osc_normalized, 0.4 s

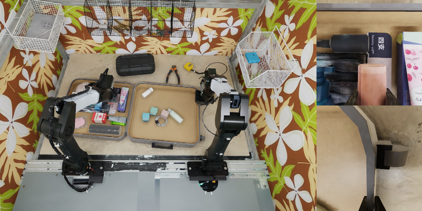R 354 -294 52, 7 15 -99, -8 -98 -15, 9. L 394 210 51, 47 -3 -88, -8 -100 -1, 31. Camera -150 -43 958, 47 -2 -88, 0 -100 2

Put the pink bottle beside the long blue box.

[0.000, 0.000, 0.000, 0.000, 0.000, 0.000, 0.90, 0.000, -0.005, -0.053, 0.000, 0.000, 0.000, 1.00]
